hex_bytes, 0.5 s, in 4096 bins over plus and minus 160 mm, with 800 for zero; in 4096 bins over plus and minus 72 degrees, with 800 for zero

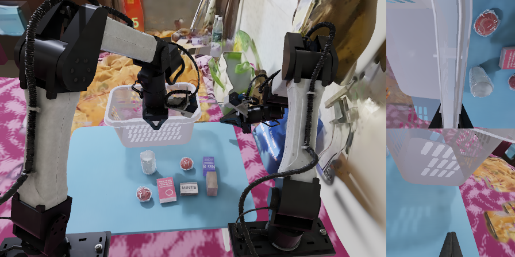R 127 597 704, -88 43 20, 9 -28 96, 0. L -85 526 591, -2 99 10, 10 10 -99, 16. Camera 666, 3 67 74, 100 -4 0

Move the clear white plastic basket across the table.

800800800800800800FFF80A7FD816801803801FFF
